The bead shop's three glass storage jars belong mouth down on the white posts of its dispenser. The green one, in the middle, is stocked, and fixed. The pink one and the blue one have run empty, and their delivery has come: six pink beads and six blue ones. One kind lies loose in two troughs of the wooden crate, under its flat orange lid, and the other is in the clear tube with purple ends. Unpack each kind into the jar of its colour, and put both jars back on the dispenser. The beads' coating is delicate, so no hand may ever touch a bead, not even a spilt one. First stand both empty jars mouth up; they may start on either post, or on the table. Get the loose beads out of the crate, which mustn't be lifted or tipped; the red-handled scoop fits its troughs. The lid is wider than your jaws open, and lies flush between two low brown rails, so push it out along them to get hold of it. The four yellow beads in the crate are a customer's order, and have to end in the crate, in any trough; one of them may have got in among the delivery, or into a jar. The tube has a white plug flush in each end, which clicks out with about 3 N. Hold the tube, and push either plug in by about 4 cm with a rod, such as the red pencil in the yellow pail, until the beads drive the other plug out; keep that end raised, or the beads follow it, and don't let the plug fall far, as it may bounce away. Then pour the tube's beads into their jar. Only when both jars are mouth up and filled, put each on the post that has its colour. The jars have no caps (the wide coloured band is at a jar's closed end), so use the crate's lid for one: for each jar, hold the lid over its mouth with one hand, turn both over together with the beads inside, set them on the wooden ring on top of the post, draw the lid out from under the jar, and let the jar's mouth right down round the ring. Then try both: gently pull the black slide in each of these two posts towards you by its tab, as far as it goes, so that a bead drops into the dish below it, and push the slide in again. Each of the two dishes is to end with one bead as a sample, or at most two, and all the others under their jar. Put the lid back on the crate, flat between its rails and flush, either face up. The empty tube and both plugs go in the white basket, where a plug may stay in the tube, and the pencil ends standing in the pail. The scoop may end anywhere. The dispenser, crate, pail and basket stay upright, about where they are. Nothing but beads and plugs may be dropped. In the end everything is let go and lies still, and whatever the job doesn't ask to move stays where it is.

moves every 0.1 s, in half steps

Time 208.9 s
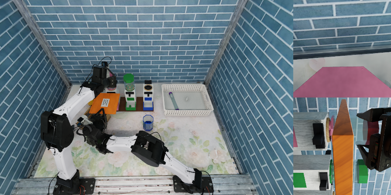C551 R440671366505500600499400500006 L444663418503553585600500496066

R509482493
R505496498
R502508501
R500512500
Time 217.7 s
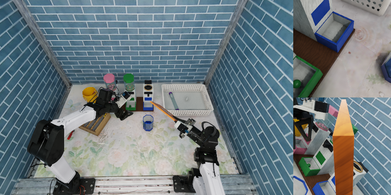C551 R535656344428498569560448561006 L476687376567562540551500414091

R499516493397496594495 L541538452507558483500
R500514494397498594495 L541534452508558480500
R500514494398498592495 L539536451509558478500
R500514494400498591495 L537536450509554478500
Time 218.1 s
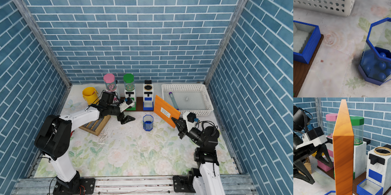C551 R535657344428499569569509572006 L482694371580556523527500404091

R500512494407498585495 L533532451507550477500
R500510496426498569495 L524524458506540481500
R502510496435498560495 L518520462505532483500
R502510496444498553495 L514516467502526484500
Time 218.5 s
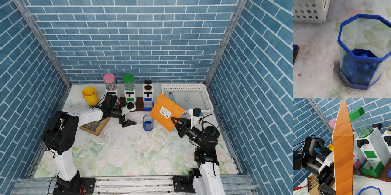C551 R535657344428499569557555561006 L486698367586549509510501401091

R502510494451498545495 L511516472502522486500
R500508494458500539495 L509518471498520488500
R500506494464500535495 L509516473497516490500
R500508494454500544495 L508514475497514490500
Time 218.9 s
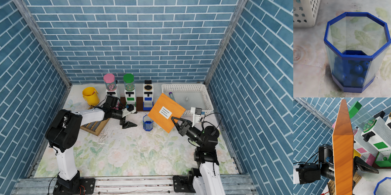C551 R535658344427499569544576547006 L488701366589546503503501400091

R500508494443498555495 L506512479497514490500
R500506494444498553495 L506514479497512492500
R500508494433498563495 L504510480496510494500
R500508494423498572495 L504502484499508493500
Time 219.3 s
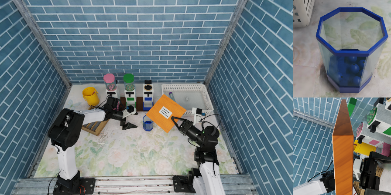C551 R535658344427499569521595523006 L488703365589545500500501400091

R500508494440500558495 L502496486499506493500
R502508494462500536495 L502496486498506495500
R502508494480500518495 L502500486498506495500
R500508494490500509495 L502500486497506497500
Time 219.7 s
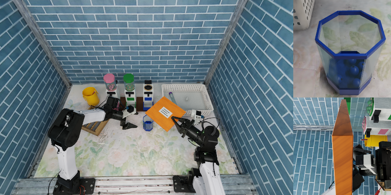C551 R535658344427499569503600504006 L488702365590543500499502400091

R502508494494500504495 L499502487497504497500
R502508494 L498504488
R502510496 L499504491
R500512496 L499504493
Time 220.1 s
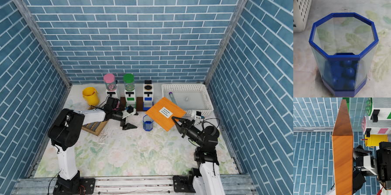C551 R536658344428500569501600501006 L489702363591542498497501400091

R499510497
R499506497
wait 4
L508500507
L517500511503496499500
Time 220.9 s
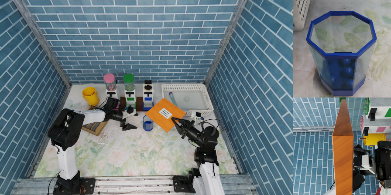C551 R536660344427501569501600500006 L488703363591542498497500400091

L536508512
L552520510500498500500
L564534507
L567536510
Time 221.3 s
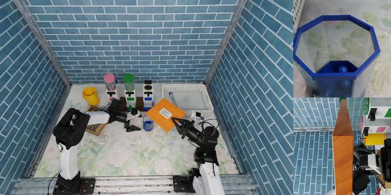C551 R536660344427501569501600500006 L496707361591542495495499400091

L565524516502496501500
L561514520504496500500
L550508520504496500500
L540510518504494502500
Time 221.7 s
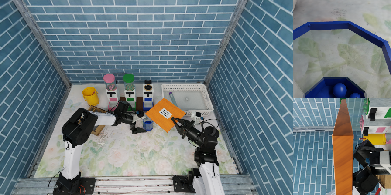C551 R536660344427501569501600500006 L503710361591541494494499400091

L530506517504494502500
L523504518504494502500
L516500519504494502500
L511498520504496502500
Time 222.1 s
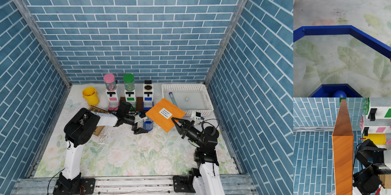C551 R536660344427501569501600500006 L506712361591542494494499400091

L510498517
L510500517
L509502515
L506502511
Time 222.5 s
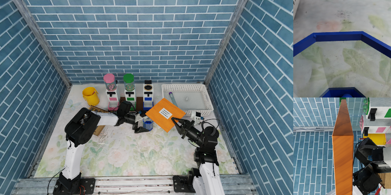C551 R536660344427501569501600500006 L507711362591542495494500400091

L504502506
hold
L500502500500498500460
L499502497498498499460
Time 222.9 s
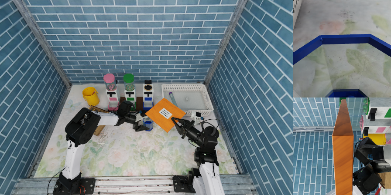C551 R536660344427501569501600500006 L507711363591542496495501400073

L499502497498500499468
L499502497500500500477
L499502497500500500477
L499502497500500500477
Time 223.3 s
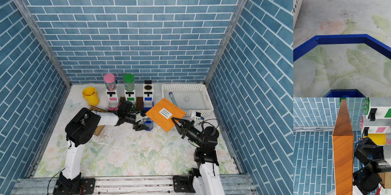C551 R536660344427501569501600500006 L508711363591542496496500400066

R489488500509490499495 L490500483494504504490
R481476499518480499495 L481496468490510509490
R472480506519470497495 L466470467492516510490
R466492514512466498495 L450444469494520509490
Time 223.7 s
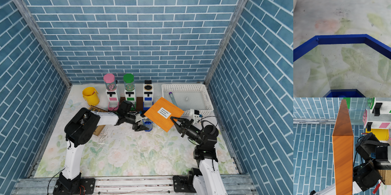C551 R534660345422499563501600503006 L506711361589545493492499400066

R468492515510468497495 L450432473498520506490
R464482514512466498495 L440418488500518500490
R465476516513466499495 L437400500505516493490
R464476520513464499495 L433384505506516490490
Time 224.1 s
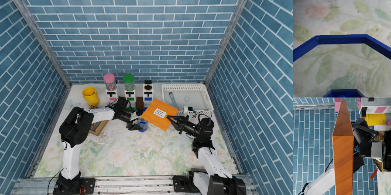C551 R530664349415501552501600499006 L498709360585550487488494401066

R473480513512472498495 L450392501508516486490
R473484513511470500495 L453392498509514484490
R472486515509470499495 L455400495507514483490
R470492520506470500495 L454400496505512483490
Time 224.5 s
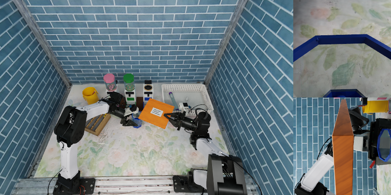C551 R527665352408501540500600500006 L490701363585550485485495401066

R474490515504474500495 L458400502508510481490
R474490515506474500495 L468408500508508481490
R475492518504476500495 L476416495507508483490
R477496519503478499495 L483422493507508483490
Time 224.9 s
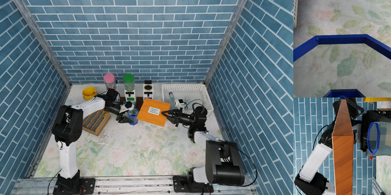C551 R523666356404500528500600499006 L483696365586549484484496401066

R481496514502482501495 L488422497508506481490
R482496512502484501495 L488426497508506481490
R485498509500488500495 L493432497505504483490
R487496510500488500495 L495434496504504484490
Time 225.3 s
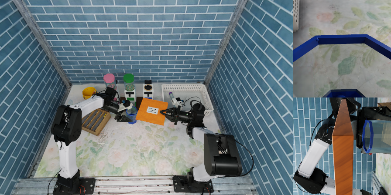C551 R521666358403500523500600500006 L482694366586548484483498401066

R487494512500488500495 L498438495504504484490
R485500516498488499495 L500440496504504484490
R487502512498490499495 L500440496504504484490
R491500507498492499495 L500440496506504485490
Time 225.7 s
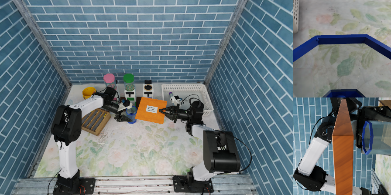C551 R520666360402500520500600501006 L482693366586547483482497402066

R492502503 L500446496506502485490
R492502503 L500458494505502489490
R492502503 L502472496503502493490
R493502506 L502492496
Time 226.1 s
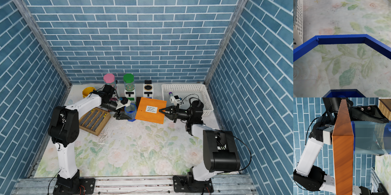C551 R520666360402500518501600501006 L482686365589542484481501402066

R494500504
L499506502
L499506502
L499506502
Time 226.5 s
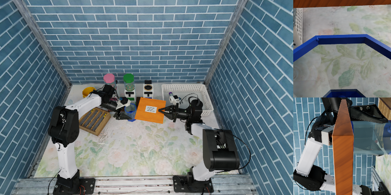C551 R519666360401501517501600499006 L482686365589542483481501402066

L499506502
L499506502
L499506502
L499506502
